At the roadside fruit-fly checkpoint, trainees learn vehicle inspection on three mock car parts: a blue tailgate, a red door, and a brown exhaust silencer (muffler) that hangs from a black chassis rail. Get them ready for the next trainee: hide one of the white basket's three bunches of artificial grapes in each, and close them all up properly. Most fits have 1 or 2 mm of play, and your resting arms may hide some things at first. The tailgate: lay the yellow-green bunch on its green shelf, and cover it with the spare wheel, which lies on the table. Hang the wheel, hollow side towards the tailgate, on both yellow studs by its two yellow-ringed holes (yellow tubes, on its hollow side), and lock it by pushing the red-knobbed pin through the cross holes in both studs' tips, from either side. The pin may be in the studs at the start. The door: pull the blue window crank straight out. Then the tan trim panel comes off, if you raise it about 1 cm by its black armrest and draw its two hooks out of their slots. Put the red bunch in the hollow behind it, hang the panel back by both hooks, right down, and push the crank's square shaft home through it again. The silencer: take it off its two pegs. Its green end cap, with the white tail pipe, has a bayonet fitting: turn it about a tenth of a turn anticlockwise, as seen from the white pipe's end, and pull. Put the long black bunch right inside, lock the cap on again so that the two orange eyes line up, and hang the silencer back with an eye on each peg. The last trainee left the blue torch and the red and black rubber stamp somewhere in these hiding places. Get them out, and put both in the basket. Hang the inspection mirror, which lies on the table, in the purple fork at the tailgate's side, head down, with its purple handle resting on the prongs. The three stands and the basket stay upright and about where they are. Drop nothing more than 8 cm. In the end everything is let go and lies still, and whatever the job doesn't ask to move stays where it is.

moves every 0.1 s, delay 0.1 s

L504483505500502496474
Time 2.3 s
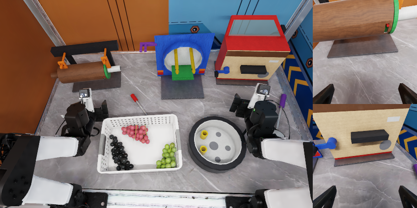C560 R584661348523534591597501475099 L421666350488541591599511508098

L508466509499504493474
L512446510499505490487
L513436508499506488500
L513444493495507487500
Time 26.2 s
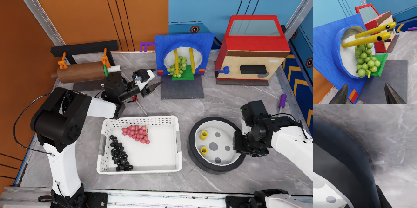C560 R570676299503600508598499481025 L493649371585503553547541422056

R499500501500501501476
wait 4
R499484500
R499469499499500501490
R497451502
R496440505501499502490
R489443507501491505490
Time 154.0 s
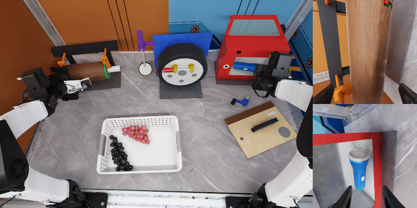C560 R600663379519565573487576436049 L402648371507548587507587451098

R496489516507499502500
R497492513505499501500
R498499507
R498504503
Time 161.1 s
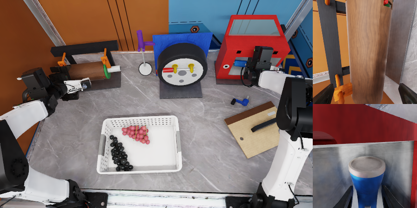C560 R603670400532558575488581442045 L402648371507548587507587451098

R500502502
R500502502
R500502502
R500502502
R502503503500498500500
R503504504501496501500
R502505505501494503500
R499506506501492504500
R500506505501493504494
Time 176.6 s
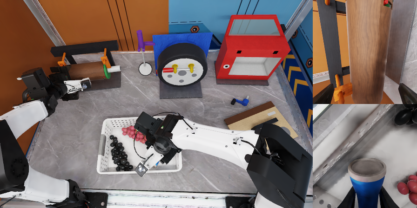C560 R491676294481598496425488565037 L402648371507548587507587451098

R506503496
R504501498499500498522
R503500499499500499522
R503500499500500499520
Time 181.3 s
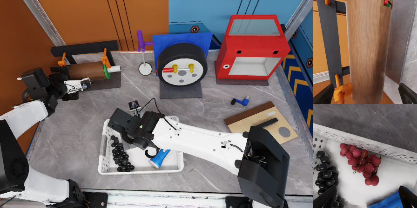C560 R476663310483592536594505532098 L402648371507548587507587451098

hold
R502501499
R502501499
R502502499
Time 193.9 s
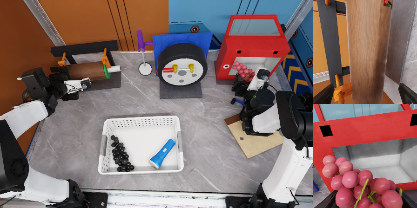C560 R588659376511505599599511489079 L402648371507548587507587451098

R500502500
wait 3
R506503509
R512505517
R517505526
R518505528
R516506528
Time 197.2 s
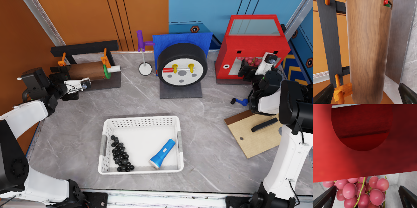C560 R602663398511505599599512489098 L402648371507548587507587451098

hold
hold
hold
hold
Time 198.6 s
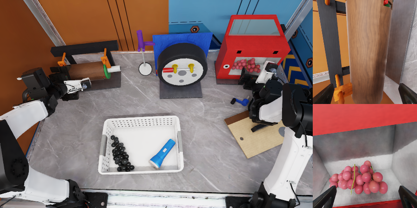C560 R601666385512509599598512487098 L402648371507548587507587451098

R495483460504499499500
R496483473505499499500
R496483487506499499500
R497483497506499499500
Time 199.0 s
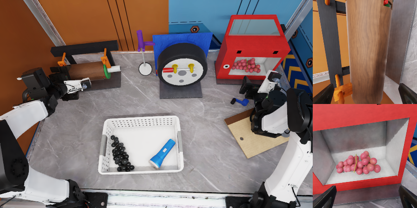C560 R601666376512509599598512487098 L402648371507548587507587451098

R497485498504499499500
R497488498503499499500
R497489498
R497490498
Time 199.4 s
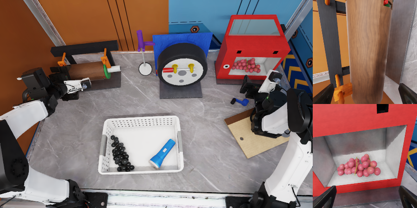C560 R601664376512507599598512487098 L402648371507548587507587451098

R498493499
R498497500
hold
hold
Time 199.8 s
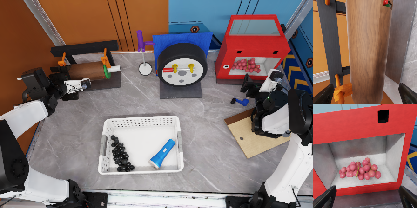C560 R600661376512504599599511488098 L402648371507548587507587451098

hold
R504504502493501506460
R508507505486503511460
R510510504479504516463
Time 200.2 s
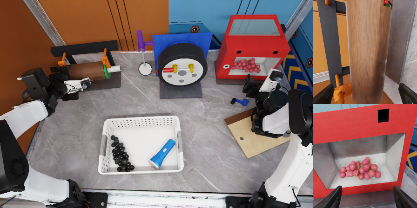C560 R600661376512507599598512487070 L402648371507548587507587451098

R512513503476506520483
R512520496472508522491
R510528488469509523500
R507529479468510523500
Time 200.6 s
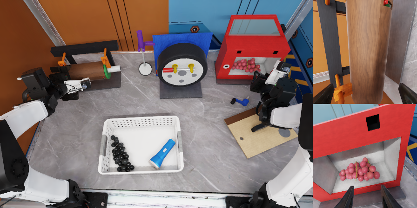C560 R602659377512527595595526480043 L402648371507548587507587451098

R507525473468511523500
R505520465468513522500
R504515459468514521500
R501511451468515520500
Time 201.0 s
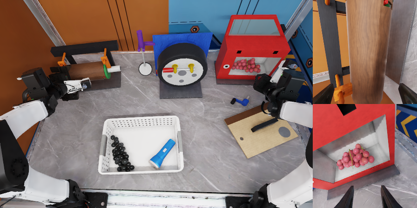C560 R602660369512552584586536466043 L402648371507548587507587451098

R500509444468516519500
R498509436467517519500
R496510430466517518500
R494509425464519518500
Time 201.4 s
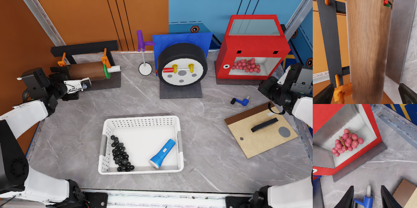C560 R601658355510573568575540447043 L402648371507548587507587451098

R492507421463520517500
R492510422460522517500
R492513422458523516500
R494520431456525515500
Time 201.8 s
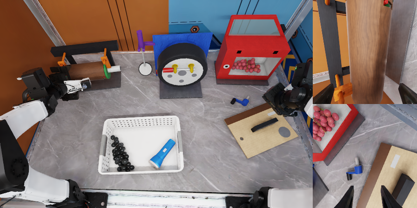C560 R598657337505590543559532425043 L402648371507548587507587451098

R495527438455526514500
R497526453464520510500
R498519463474514506500
R500507473484508502500
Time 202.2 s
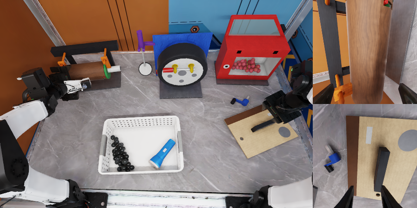C560 R596662327499599516543515411043 L402648371507548587507587451098

R502503482489505501500
R503502486491504500500
R503502488492504500500
R502503490493503500500
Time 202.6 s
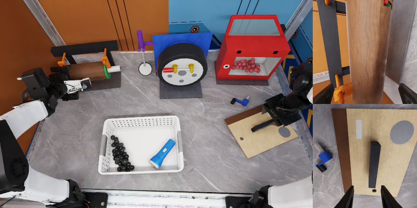C560 R596663324498599510539510409043 L402648371507548587507587451098

R501504491494502500500
R500503494496501500500
R500501497
hold
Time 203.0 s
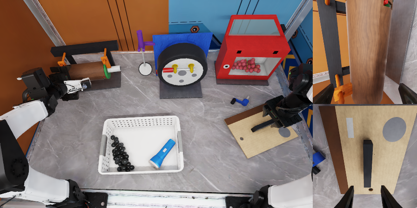C560 R596664322498600505537505407043 L402648371507548587507587451098

hold
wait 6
R501516503
R501533504
R500546503
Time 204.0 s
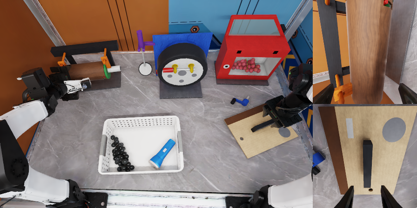C560 R597666323499600506537506407043 L402648371507548587507587451098

R500553500
R500535503
R501518506503500500500
R501505506504500500500
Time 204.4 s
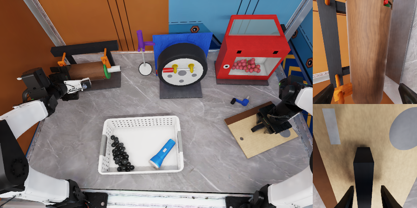C560 R597678322498600503537504407043 L402648371507548587507587451098

R500503502
R499503499
R498503498
R497503497
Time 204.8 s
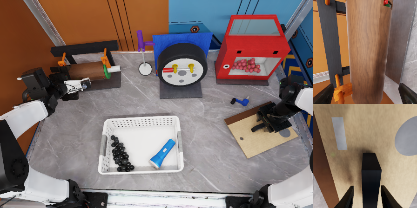C560 R597678323499600505537505407043 L402648371507548587507587451098

R497502497
R498501498
hold
R499499500500500500460
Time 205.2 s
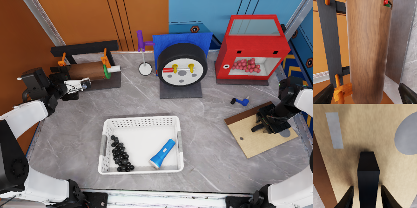C560 R597679323498600505537505407043 L402648371507548587507587451098

R500499500500500500460
R500499500500500500480
R500499500500500500485
R500499500500500500485
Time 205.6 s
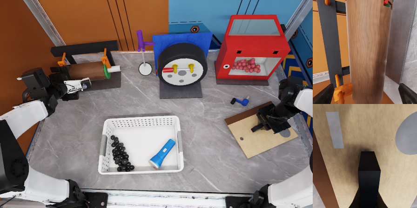C560 R597679323498600505537505407016 L402648371507548587507587451098

R500499500500500500485
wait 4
R499480502501500500490
R499462504502500499490
R500454519510503498490
R501454534518506497490
R501463549527510497490
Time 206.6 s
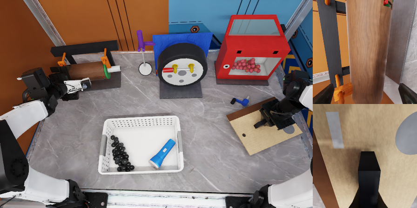C560 R598669326500599512535511407016 L402648371507548587507587451098

R500470562534513498490
R499468574541514499490
R497464578544515501490
R496455577547514504490
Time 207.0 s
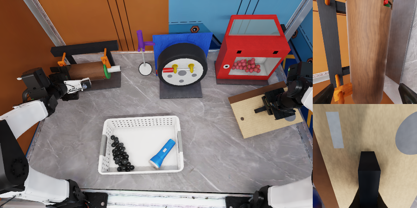C560 R598664338504594535525533409016 L402648371507548587507587451098

R494445577550513506490
R493443571550511507490
R491442566549509508490
R490454556545507508490
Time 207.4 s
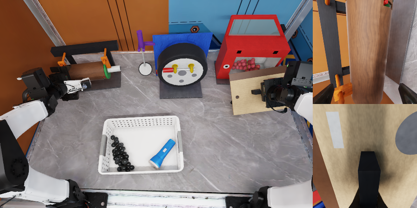C560 R596656357508572569510568428016 L402648371507548587507587451098

R490464547542505508490
R490477535538503507490
R490488528534502506490
R489491522532501506490
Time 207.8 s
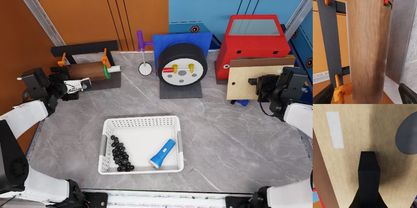C560 R595655364508553584502584447016 L402648371507548587507587451098

R488486520532500505490
R489485525525499504490
R492481533520499503490
R494476530516498501490
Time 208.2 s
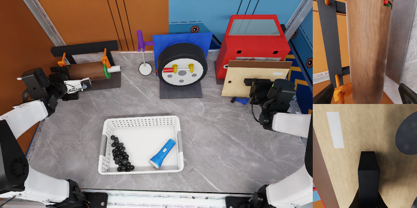C560 R593660369508536593497593464016 L402648371507548587507587451098

R495472524514498500490
R495472516513499499490
R495475513511499499490
R495476512511499499490
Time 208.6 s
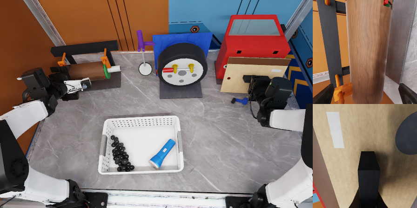C560 R593659372507534594496594467016 L402648371507548587507587451098

R495477512510499499490
R497479510509499499490
R499484507507499499490
R500491504505500499490
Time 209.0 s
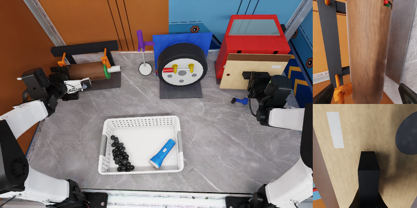C560 R592654374506527596497596473016 L402648371507548587507587451098

R501496502
hold
hold
hold
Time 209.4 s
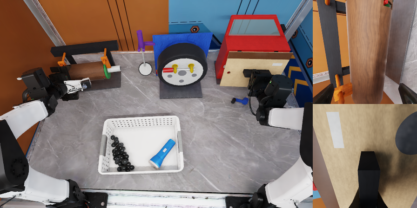C560 R592653375506525597497597475016 L402648371507548587507587451098

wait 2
R499501502
R499501504
R499501506
R499502506
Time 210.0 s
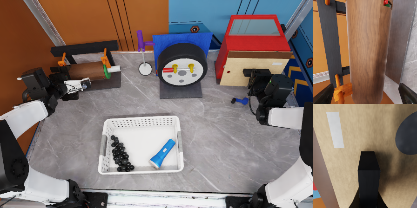C560 R591653376506524597498597476016 L402648371507548587507587451098

R500503504
R501504502
R501504500
R501504500
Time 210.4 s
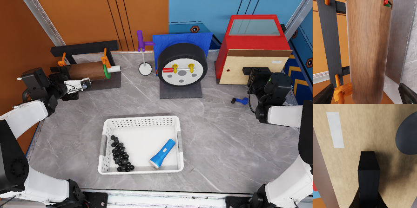C560 R591652377506523597498597477016 L402648371507548587507587451098

R501504499
R501504499
R501504499
R501504499
R501504499
R500503500
R500502500
hold
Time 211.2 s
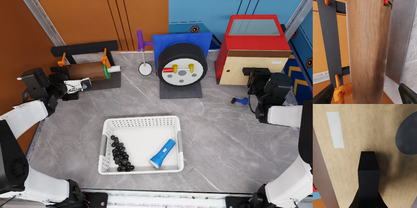C560 R591653377506525597498597476016 L402648371507548587507587451098

hold
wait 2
R500499503
R500499506
R500500505
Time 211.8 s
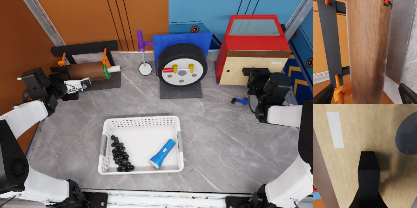C560 R591653378506525597498597475016 L402648371507548587507587451098

R500501502
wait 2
R500498499
R500495499
R500495499
R500495499
R500495499
R500495499
R500495499
R500495499
